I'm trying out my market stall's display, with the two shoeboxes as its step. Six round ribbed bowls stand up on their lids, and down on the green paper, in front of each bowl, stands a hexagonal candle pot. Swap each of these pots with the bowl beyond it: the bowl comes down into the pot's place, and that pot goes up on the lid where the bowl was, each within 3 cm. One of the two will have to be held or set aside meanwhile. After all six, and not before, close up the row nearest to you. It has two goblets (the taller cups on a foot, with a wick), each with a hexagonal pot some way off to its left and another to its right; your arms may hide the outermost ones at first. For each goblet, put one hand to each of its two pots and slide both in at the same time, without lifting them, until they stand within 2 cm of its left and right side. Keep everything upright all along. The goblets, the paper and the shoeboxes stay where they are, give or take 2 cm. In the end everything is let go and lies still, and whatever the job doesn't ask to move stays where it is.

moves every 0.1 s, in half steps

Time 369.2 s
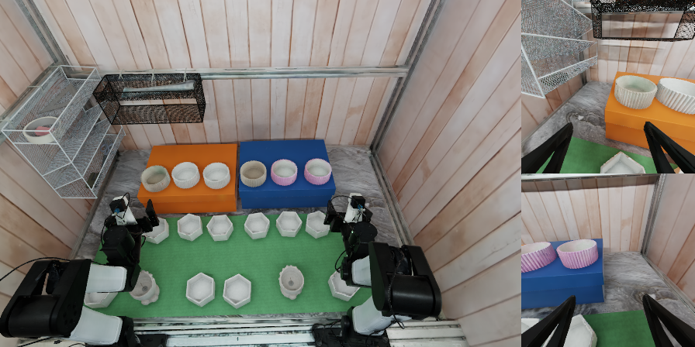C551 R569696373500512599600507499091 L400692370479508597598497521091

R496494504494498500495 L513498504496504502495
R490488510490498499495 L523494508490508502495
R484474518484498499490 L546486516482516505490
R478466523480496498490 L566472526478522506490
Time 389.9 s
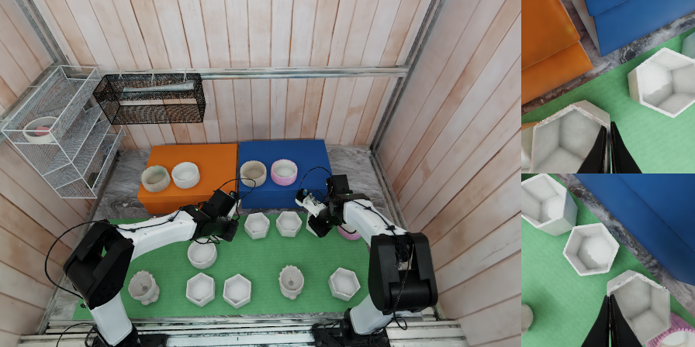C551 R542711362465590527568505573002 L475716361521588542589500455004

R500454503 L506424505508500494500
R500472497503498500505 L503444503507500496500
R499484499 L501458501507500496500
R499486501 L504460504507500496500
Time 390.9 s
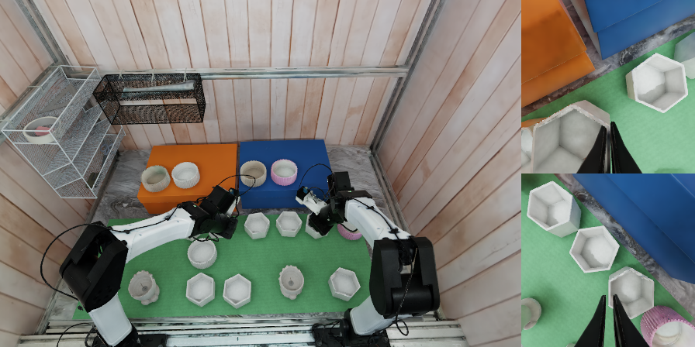C551 R542708360465590525568506573021 L474713360521589541589500455004

R512504490503502500518
R512502490
R515502490506502500500
R519504488507504501500
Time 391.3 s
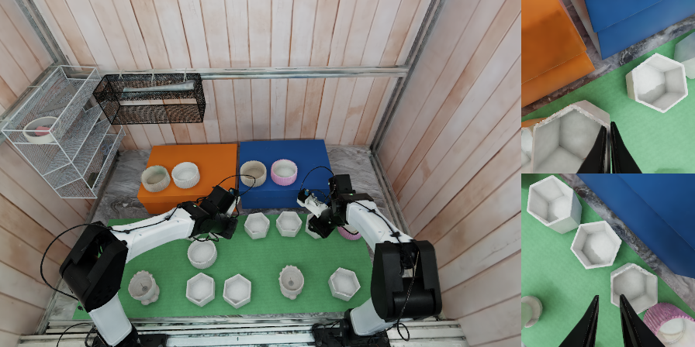C551 R543709358465590526569506572030 L474713360521589541589500455004

R519502488507504501500
R517500494508502500500
R508498500507500501500
R504500501506498500500
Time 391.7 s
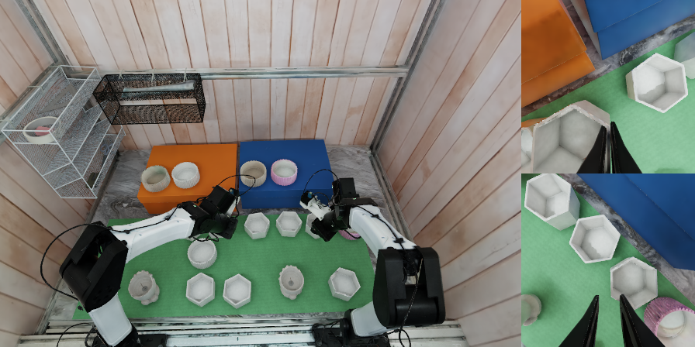C551 R545709357465590527570505571030 L474713360521589541589500455004

R504500501
R504500501
R504500501
R504500501
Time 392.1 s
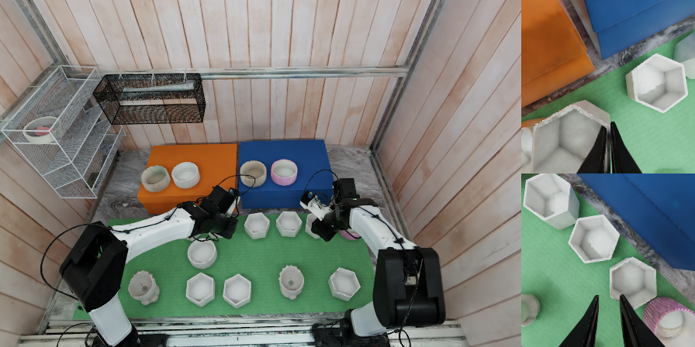C551 R545709357466590528570504572030 L474713360521588542589500455004

hold
hold
hold
hold
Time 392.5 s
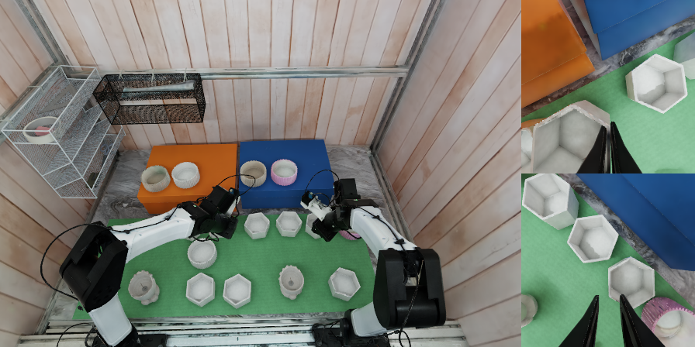C551 R545709357466589529569503572030 L475713360521588542589500455004

hold
R497510503
R495520506
R489536512
R484550518
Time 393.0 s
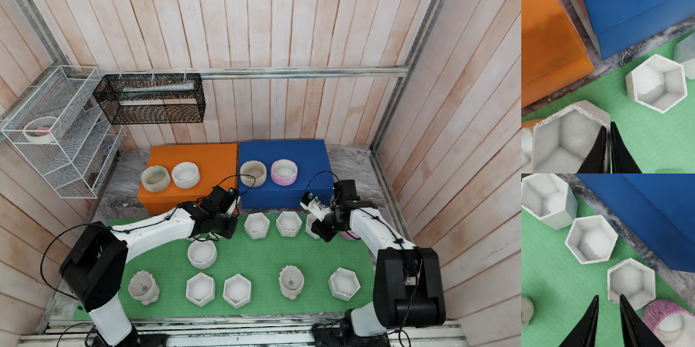C551 R545711358465589530569503572030 L475713360521588542589500455004

R481556520
R479552519
R481540518
R484532518
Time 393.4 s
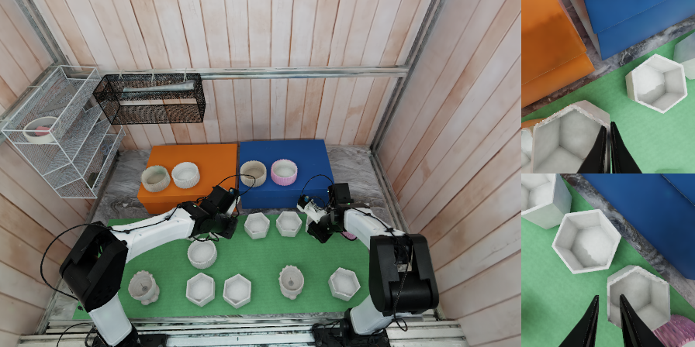C551 R543718360465589530569503572030 L475713360521588542589500455004

R489524512
R492520506
R494516500497502500495
R496516499496502499495
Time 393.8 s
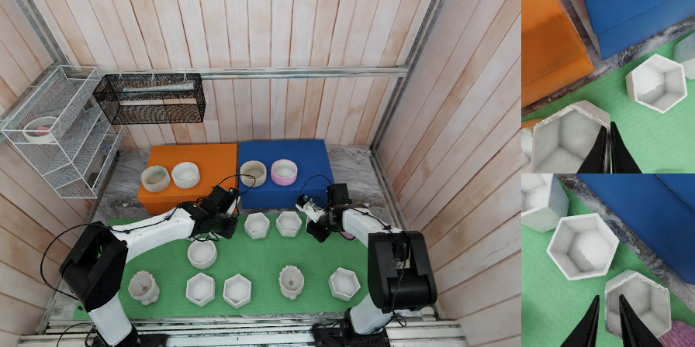C551 R543719362464588531569502572028 L475713360521588542589500455004

R494516497494502500490
R494514497494502500490
R496512499496500499490
R497508500497500500491
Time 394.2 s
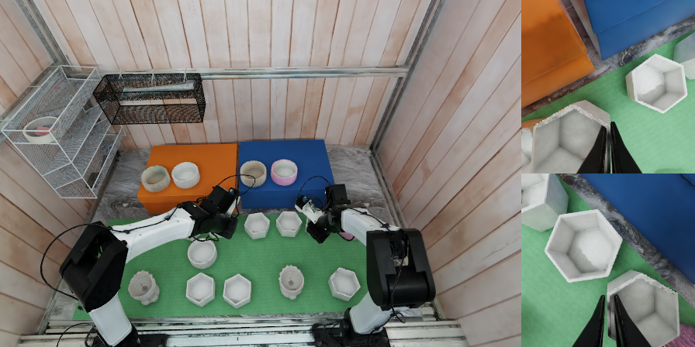C551 R542720361464589530569504572014 L475713360521588542589500455004

R500502500499500499493
R501500501500500500495
R501498501501500499495
hold
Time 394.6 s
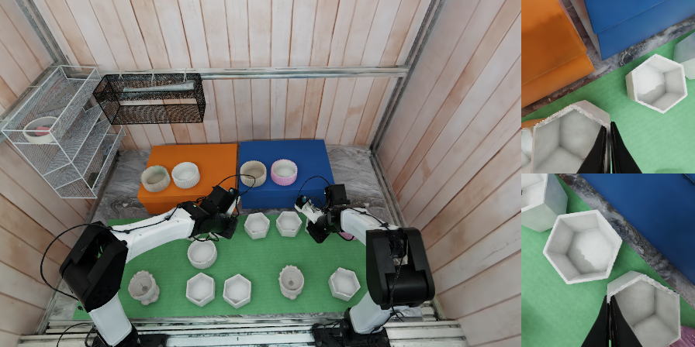C551 R542721362464589530569504572004 L475713360521588542589500455004

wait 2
R501500499499500499505
R501490499
R501478499
R501462499
R501446501
R499434504
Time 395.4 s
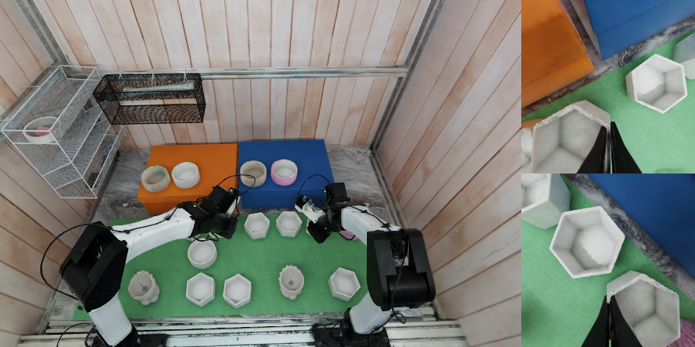C551 R542718360465590526569506572004 L475713360521588542589500455004

R499424510507500501500
R498424511509500503500
R497430509507500501500
R499448507507500501500
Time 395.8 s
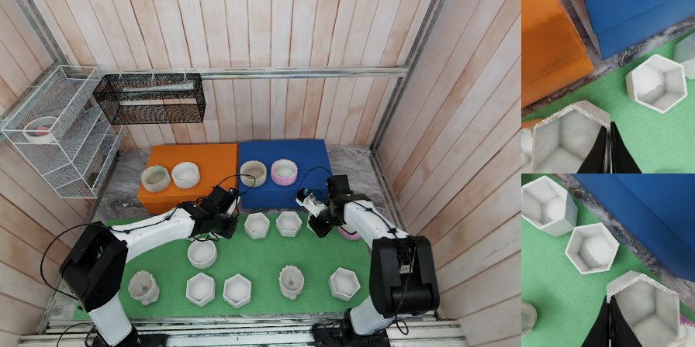C551 R542710361465590527570506572004 L475713360521588542589500455004

R499462507507500501500
R499472507507500501500
R499474510507500501500
R499472513510500501500
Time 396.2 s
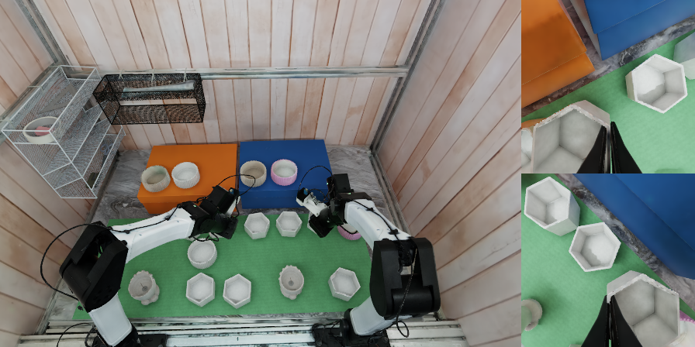C551 R542709360465590526570507572004 L475713360521588542589500455004

R498474514510500501500
R498480511507500501500
R499490507
R499500504
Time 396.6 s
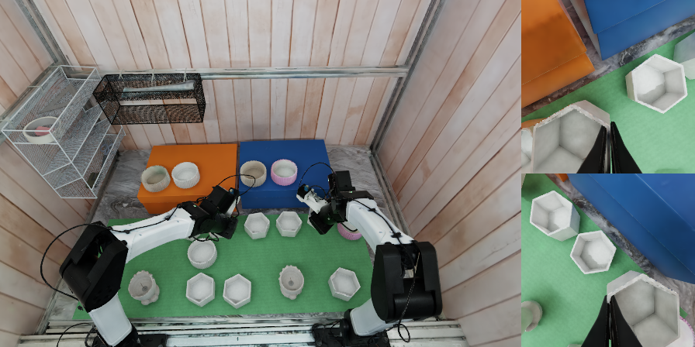C551 R542706361465589529570504572004 L475713360521588542589500455004

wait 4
R500492500 L500486500
R500482500 L500474500
R500462500 L500446500
R499444499 L500418500
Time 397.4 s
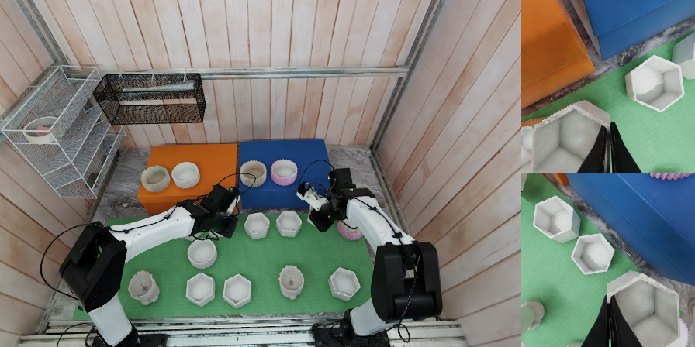C551 R542703363465589530570504572004 L475710361521589541589500455004

R500424494 L499386501
R501412490 L496368499
R501416493 L490382505497502503500
R501428493 L485404508495504506500
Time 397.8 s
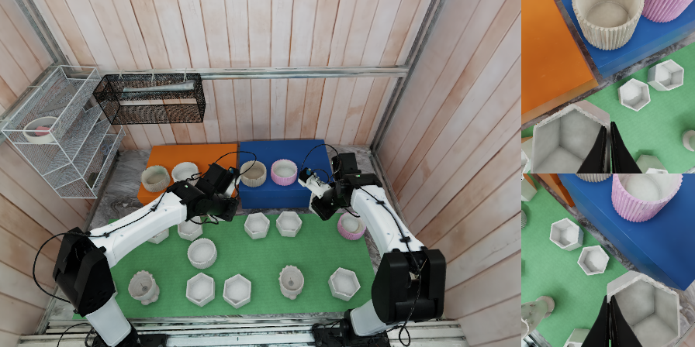C551 R542690365465588532570502572004 L477691364524586545589499455004

R502456507493502499500 L477442525492508506500
R501482523490504499500 L477470545490512507500
R502506521487504499500 L483504539488510507500
R504518534487506499500 L490516546488514507500
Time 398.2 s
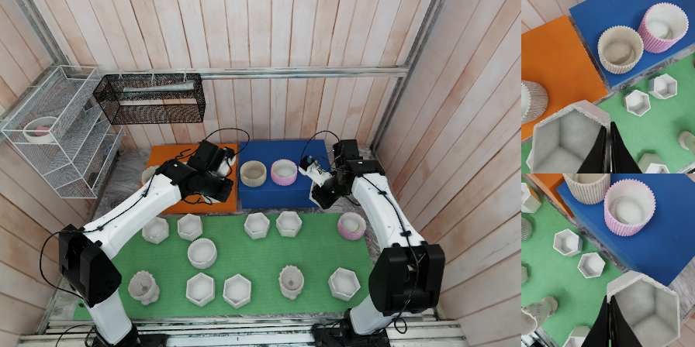C551 R542682370465588533571502571004 L474679373525585547588501453004

R503516544490508499500 L495512550489518506500
R505510559494508497500 L498498567493518502500
R505510573496510499500 L497494574494518500500
R505510579496510499500 L497498568494518500500
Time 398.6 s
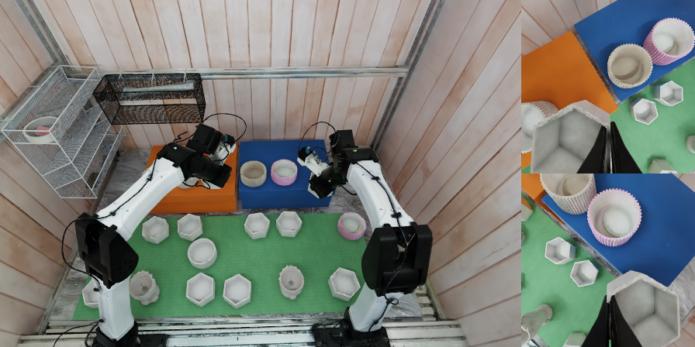C551 R542682378465588532573503569004 L473676384527585546586501449004

R505512571496510499500 L499506554492518500500
R508514570494510497500 L499522542490518502500
R509514572494510497500 L498534537490516502500
R508520568494510497500 L501560523490514502500
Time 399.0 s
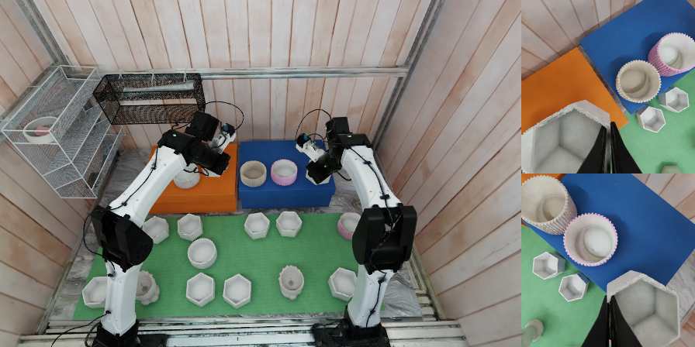C551 R541682392467588535575503566004 L472674394530584546583502444004

R510528556493510499500 L502578513489510500500
R511538532491508497500 L506582505492508500500
R511540521491506497500 L509572505494506497500
R510538512494506497500 L509550508500504494500
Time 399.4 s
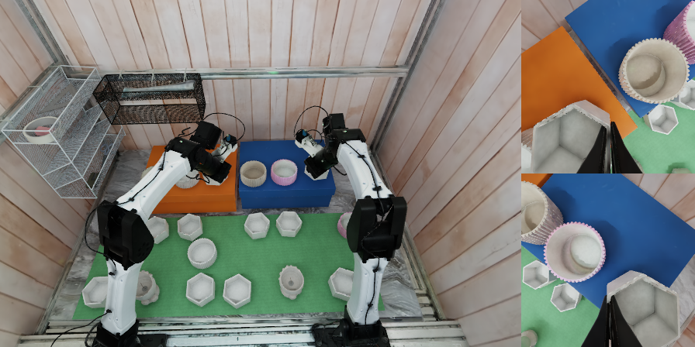C551 R541685399468588534577504563004 L471688394528588539581500441004

R509536511496504499500 L510530510503504494500
R509532511 L507514510504504493500
R509536508 L506504508505502494500
R510538504494502497500 L506502505503502494500
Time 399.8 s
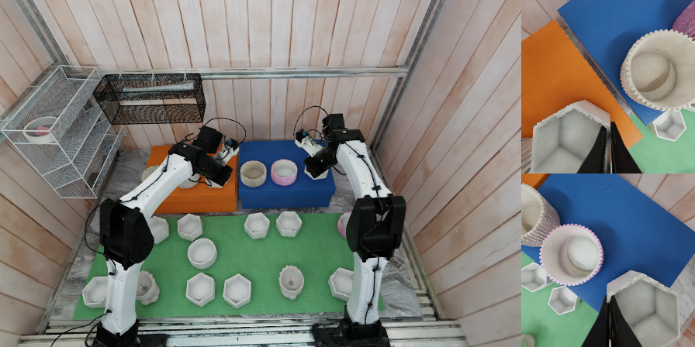C551 R541686400468588535578503563004 L472692396529587540580500440004

R509538503494502497500
R509534503494502497500
R509532503494502497500
R510530501494502497527 L501498499501502496526
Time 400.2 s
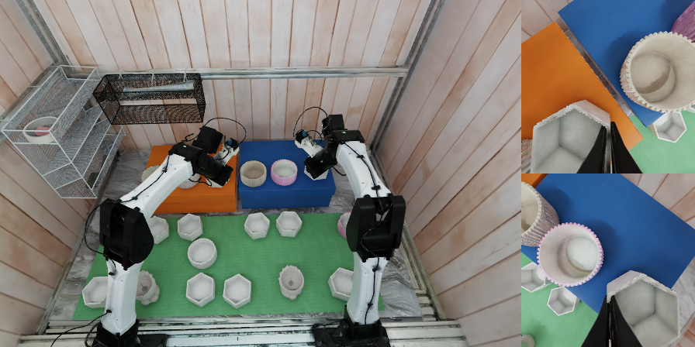C551 R541686400468588535578503563009 L472692396530587540580500440008

R510532501494502497527 L500498497501502496526
R508530500493502499516 L498498496500502497516
R506526497493502499500 L500496497
R504516496 L500498497
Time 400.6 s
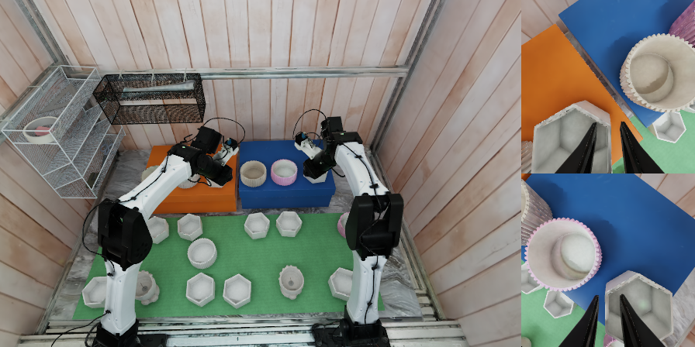C551 R541689401468589534578503563030 L472692396531586541580499440029

R504506496
R507488493 L495488490
R510474490 L491476486
R518454481 L481454471
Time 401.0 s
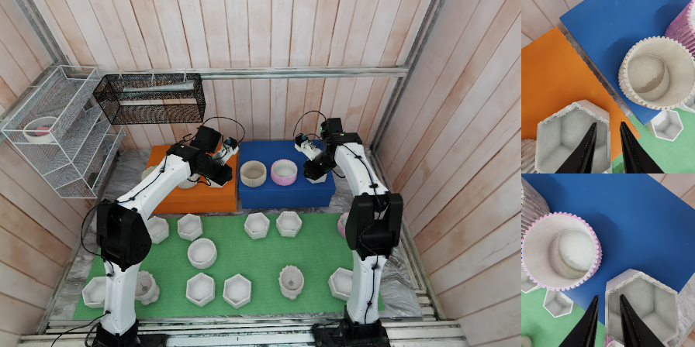C551 R542691400469589532578505562030 L472689395532585541580499439029

R523432472 L473438458
R531420458 L470446436496498502500
R535416445506498500500 L472466419494496503500
R539436429507496501500 L476508406492494503500
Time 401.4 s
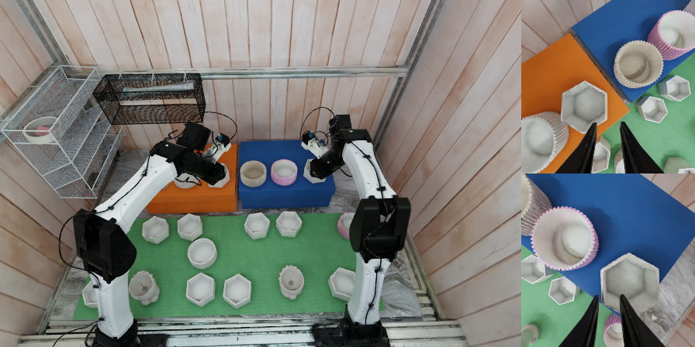C551 R547685396470590532580504560030 L467679386533584543580500440029

R539462421504496501500 L484538409492492503500
R533486427503494503500 L492548427494492503500
R529500440506494503500 L498548438500490503500
R527508445510492504500 L497544445504488501500
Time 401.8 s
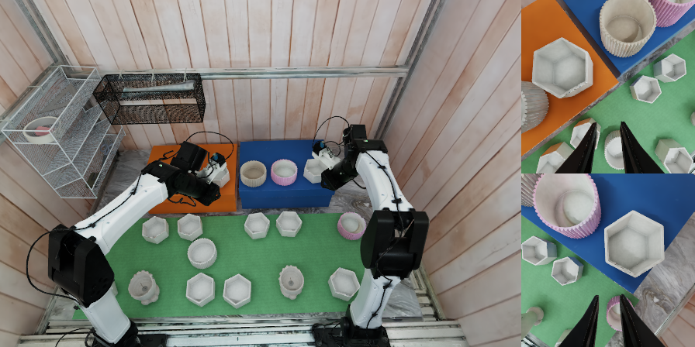C551 R554687383471591529580506560030 L465686371531587539580498440029

R527512445510492504500 L494546442504488501500
R516494468513492504500 L496530466506490500500
R515496473516494504500 L498530468506488500500
R516504468516492504500 L496538461506488500500
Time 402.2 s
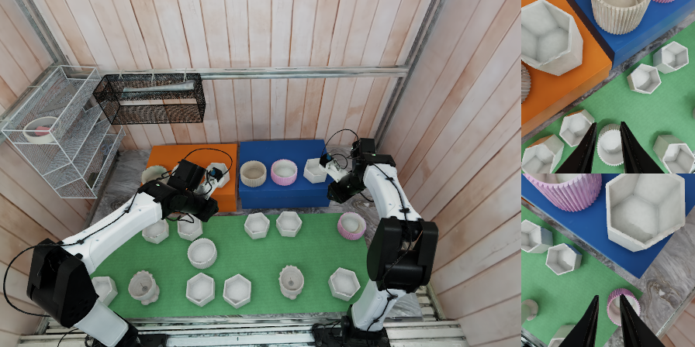C551 R559692376471591529580506560030 L463691362531586541582498442029

R524518451513494504500 L494550439501488501500
R517502470513494504500 L494538456501490501500
R515502473513494504500 L495534462503488500500
R515508473514492502500 L493538458504488501500
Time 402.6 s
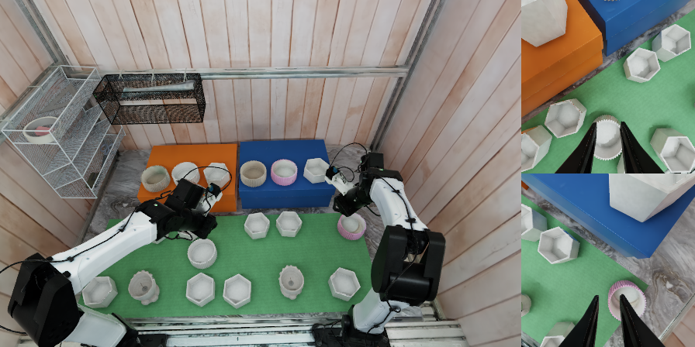C551 R564698369471591530580506560030 L462697352530586541583498444029

R521522457511492502500 L488552440503488503500
R515510467511492502500 L493538455500490503500
R512506476513492504500 L493536463501488501500
R509504478513492504500 L493534469504486501500
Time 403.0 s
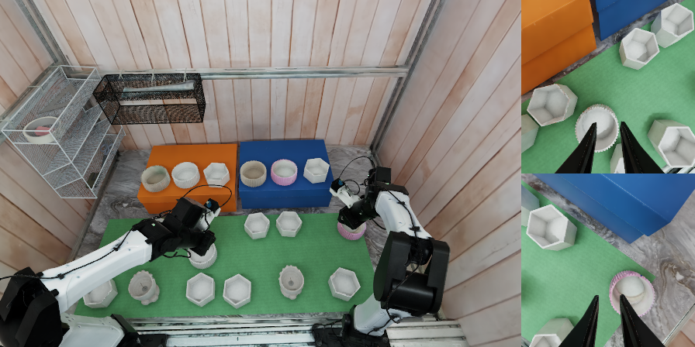C551 R568705363471591530580506560030 L461703342530586542583498445029

R510508474511494502500 L487542461502486504500
R511506477511494502500 L490536464502488504500
R505498486511492502500 L491526478503488503500
R502494489511492502500 L491524483503488503500
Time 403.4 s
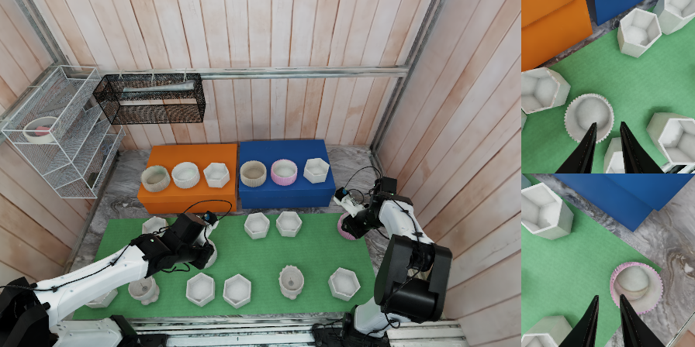C551 R571709358471591530580506560030 L460707336529586543585498447029

R500492492510494504500 L492522485500490503500
R498490490510494504500 L493522488500490503500
R497490492510494504500 L493522488500492506500
R497488492509494503500 L491522486500492506500
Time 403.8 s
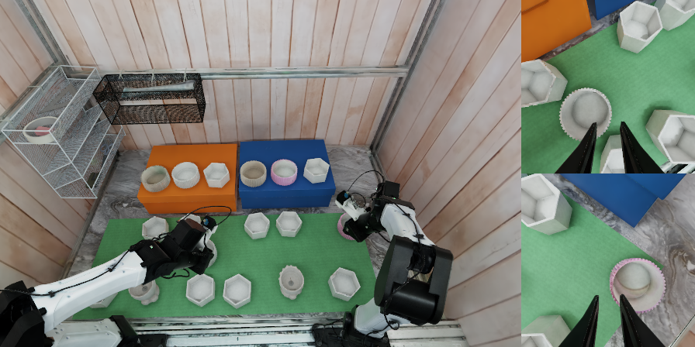C551 R572711357471590531580505560030 L460709333529585543585498448029

R497490492507494504500 L493520488500492506500
R497490492507496504500 L490520488500492506500
R496488493507496504500 L490518493500492506500
R493486496507496504500 L491516497500492506500
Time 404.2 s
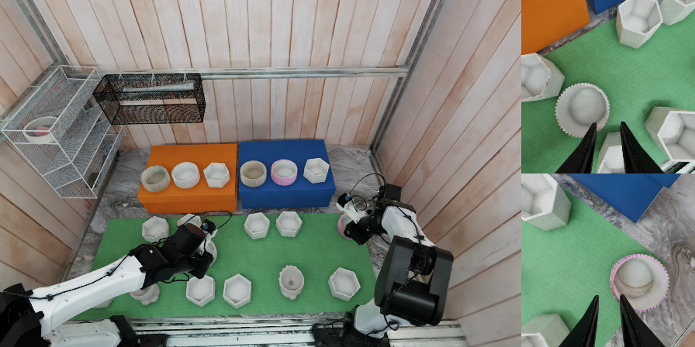C551 R573712355471590531579505561030 L460710331529585543585498448029

R493480499507496504500 L493512502500492506500
R492480500507496504500 L493512502500494506500
R491480497507496504500 L492514500500494506500
R490480499507496504500 L493514502500494506500
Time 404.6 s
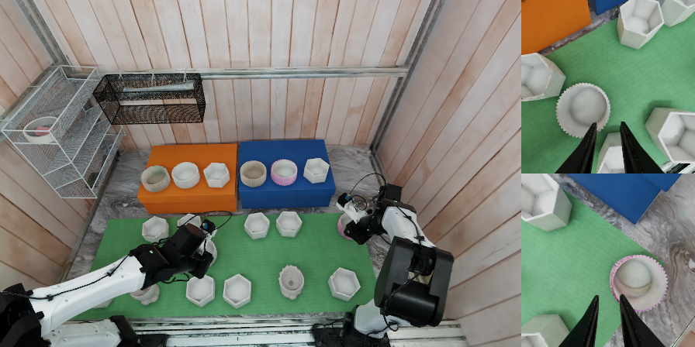C551 R572712356470590532579505561030 L460710331528585544586498449029

R491484497506496503500 L493512499499496504500
R494492497 L494510500
R496500496 L497510500
R498502496 L497508500
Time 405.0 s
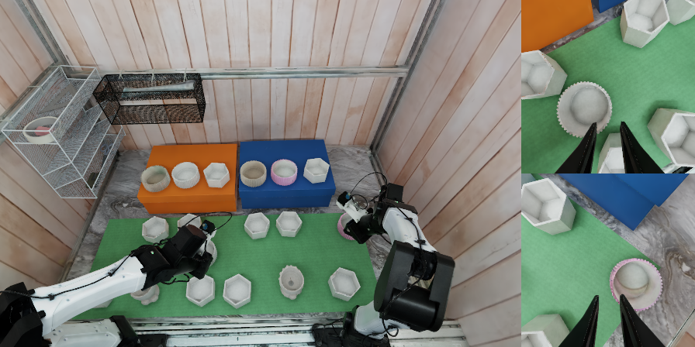C551 R572709356469589535578503562030 L459711331526586545587499450029

R500502497 L499506499
hold
hold
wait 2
R503510506 L506508505
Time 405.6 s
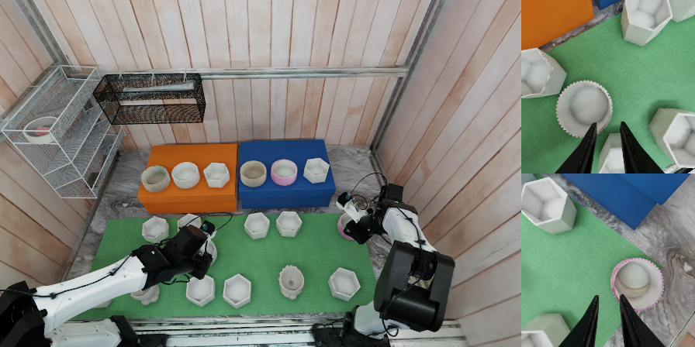C551 R572710356469589534578503562030 L459712331526586544587499451029

R506520511 L509516511
R502536518 L515532519
R497552524 L518542525
R492556526 L518540528
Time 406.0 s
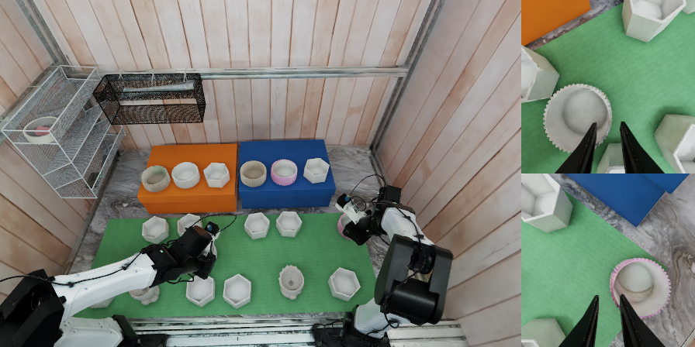C551 R572714357468589533578505562030 L461718333524587543587500451029

R490550529 L518534531
R490536529 L518522528504500496500
R491530527 L516516524504502496500
R495520520 L510506515
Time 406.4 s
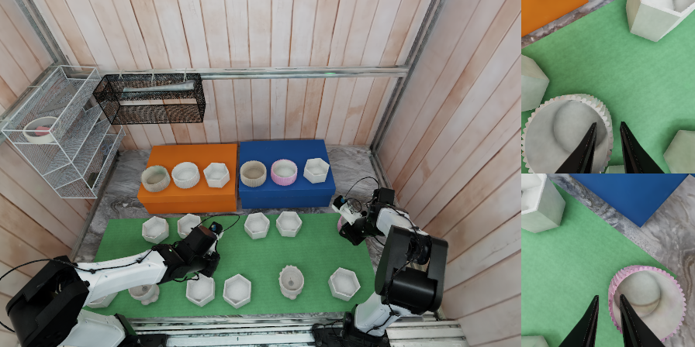C551 R571719359468589533578505563030 L462722336524587543587500452029

R496516513 L506500511
R497512509499502499495 L503498506501502499495
R497512506497502500495 L503500503500504500495
R496512504497502500490 L501502501500504500490
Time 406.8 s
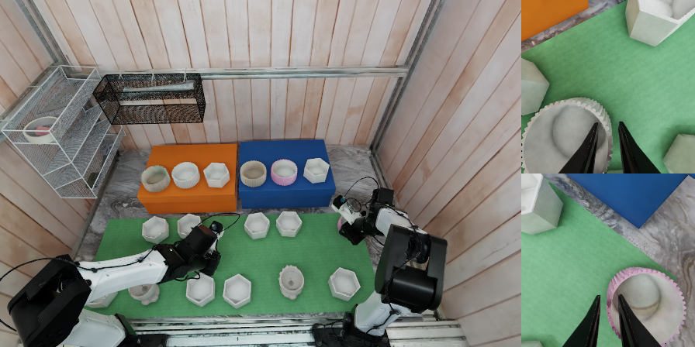C551 R571720360468588534578504562024 L463722337525586545588500452023

R496510504497502500490 L501502501500504500490
R497508506499500499490 L500502500500502500490
R500506503499500499491 L500502500500502500492
R501504501499500499493 L500502497500502500493
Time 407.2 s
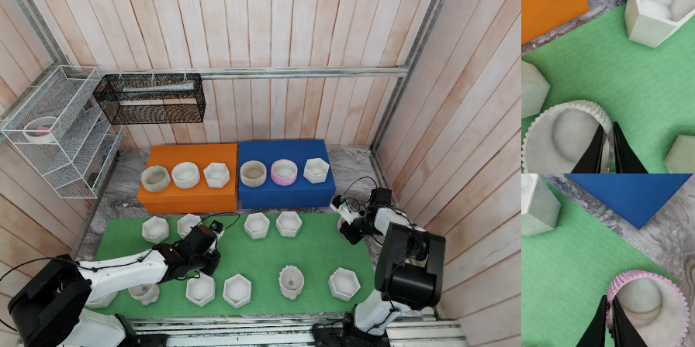C551 R570721361468588534578504562009 L463722338526586545587500451011

R501502499499500499495 L500502497499502501495
R501502499499500499495 L499502499499500501495
R500502497499500499495 L499502499499500501495
R501502499499500499495 L499502499499500501505
